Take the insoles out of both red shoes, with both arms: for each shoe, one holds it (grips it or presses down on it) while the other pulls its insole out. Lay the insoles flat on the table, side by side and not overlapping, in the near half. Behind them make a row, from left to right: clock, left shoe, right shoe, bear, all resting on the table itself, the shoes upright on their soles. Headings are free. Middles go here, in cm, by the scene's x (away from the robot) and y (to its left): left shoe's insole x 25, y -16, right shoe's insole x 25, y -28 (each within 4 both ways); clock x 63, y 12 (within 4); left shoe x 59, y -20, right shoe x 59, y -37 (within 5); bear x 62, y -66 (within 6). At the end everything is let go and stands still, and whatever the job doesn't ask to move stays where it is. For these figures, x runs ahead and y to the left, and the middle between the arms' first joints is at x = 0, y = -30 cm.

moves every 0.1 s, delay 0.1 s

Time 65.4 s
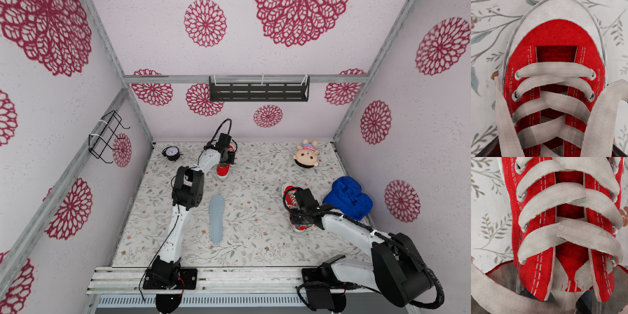C550 R571715337497593537600501505035 L485714423507583555599501485073

R506511490496500498500
R504509490496500499500
R503507492496500499500
R504507492496500499500
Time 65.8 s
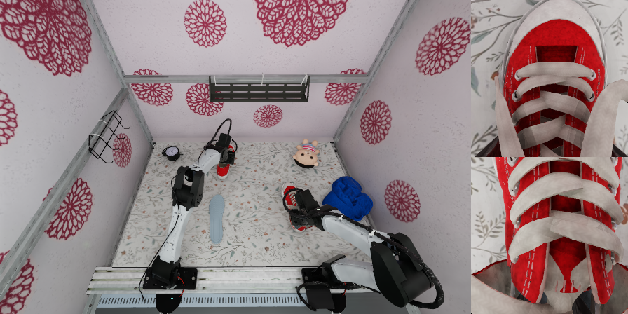C550 R571716337497593537600501505035 L485714423507583555599501485073

R503507492496500499500
R503507492497500499500
R503507492497500499500
R503507492496500499500
R503507492496500499500
R503507493496500499500
R503507493496500499500
R503507493496500499500
R503507492496500499464 L500500499500500500520
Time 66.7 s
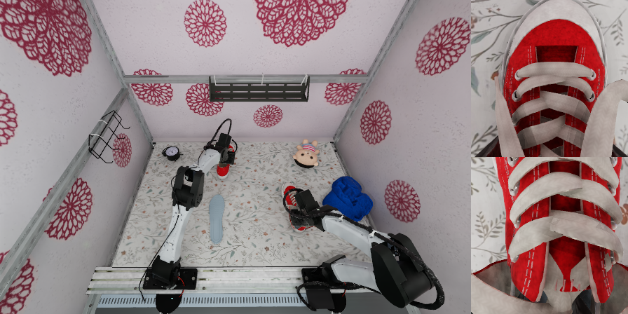C550 R571716337497593538600501505035 L485714423507583555599501485073

R503507493496500499464 L500500499500500500520
R503507492496500499484 L500500499500500500519
R503508491495500499493
R503508491495499499493
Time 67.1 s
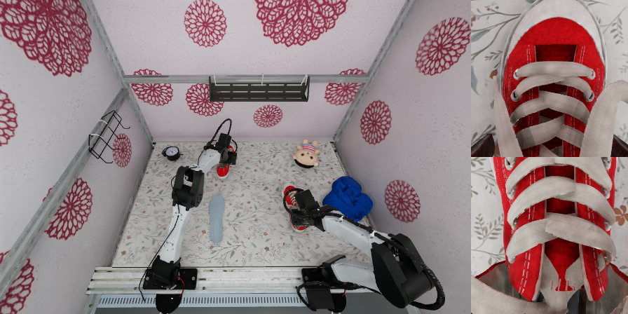C550 R571716337498592538600501504007 L485714423508583555599501485092

R503508492496499499493
R506507494496495499493 L500490500502500500500
R510506497496490499493 L500481500503500499500
R515506501497482499493 L499466501505500499500
R519505504498476498493 L499452501507500498500
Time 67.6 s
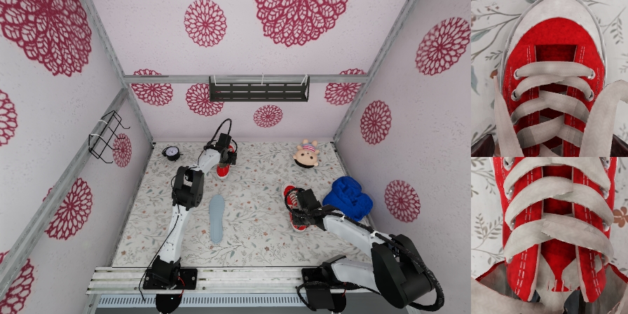C550 R573716338494593537600503509007 L485713422508583555599501485092

R515506501498480497493 L500456501506500498500
R514505503499477496493 L500453501507500498500
R515504505499475496493 L500454500506500498500
R513504503499478497493 L500463500505500499500
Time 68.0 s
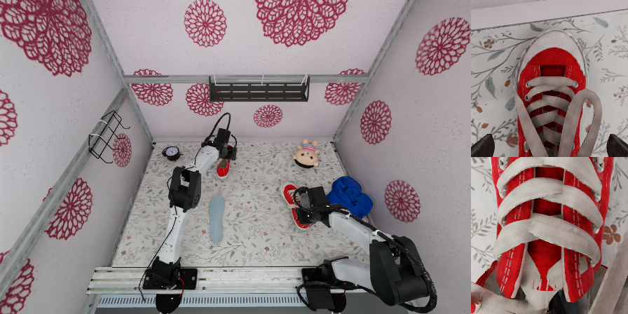C550 R577716340486592536596504526007 L485702422509580559599500485092

R511503503500480497493 L512463493505505498493
R510503502500481496493 L523465486504511496493
R509503502499484496493 L524471484503512496495
R508503501499489496493 L532481479502516497489
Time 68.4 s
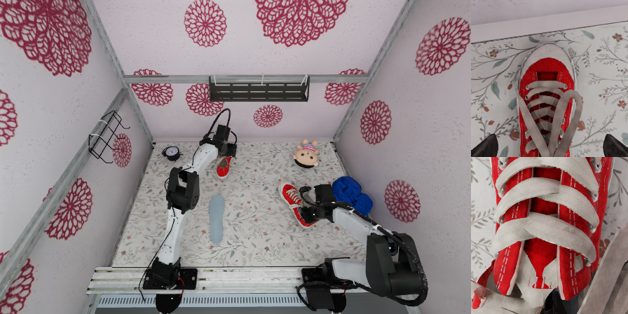C550 R579716342480592534591505541007 L489693420514578561598497481086

R506503499499492496493 L536491475501518497489
R505503499499495496493 L536497476500518497494
R505503499499496496493 L539495476501520496489
R505503499499497496493 L541490477503521495490
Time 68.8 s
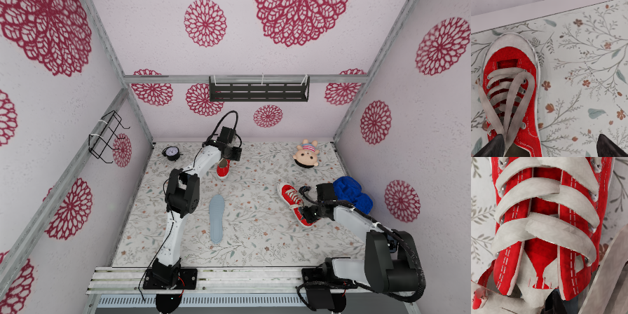C550 R580716342479592533590505544007 L499694412526579555594493466071

R505503499499497497493 L537488478503519495494
R505503499499497497493 L539486477504520495489
R505503499499497497493 L541487477504521495489
R505503499499497497493 L538489477503520495494
